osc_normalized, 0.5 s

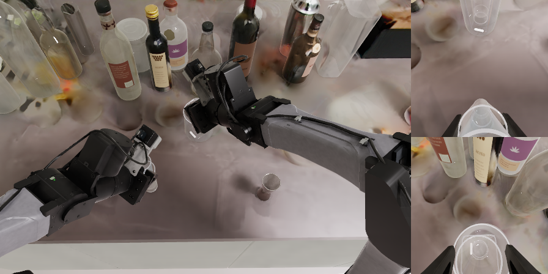R 418 -7 126, 60 43 -67, 59 -80 2, 61. L 260 114 98, 49 -37 -79, -61 -80 0, 46. Camera 3 3 702, 49 -4 -87, -3 -100 3

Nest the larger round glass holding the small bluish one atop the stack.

[-0.057, -0.041, 0.065, -0.026, 0.030, -0.003, -0.34, 0.000, 0.000, 0.000, 0.001, -0.001, 0.007, 0.98]
